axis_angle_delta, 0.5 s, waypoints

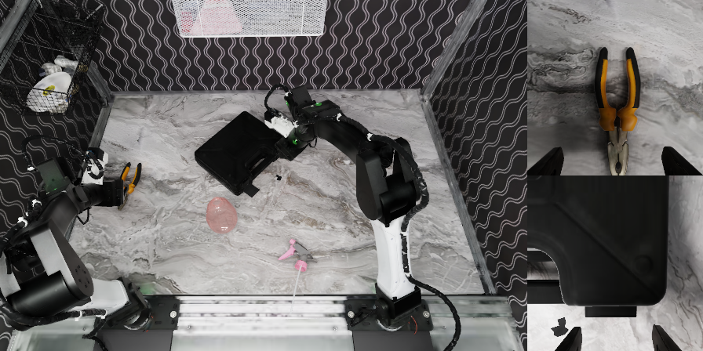R 454 -74 65, 26 28 -92, 75 -66 1, 51. L 319 419 79, 63 -4 -78, -6 -100 1, 75. Camera -102 -22 852, 51 2 -86, 0 -100 -2

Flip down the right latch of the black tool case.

right position: -0.4 -0.1 -0.5; rotation: -0.32 0.95 0.00 2.1; gripper: 5.2
left position: 0.0 0.0 0.0; rotation: -0.50 0.86 -0.10 0.1; gripper: 7.5
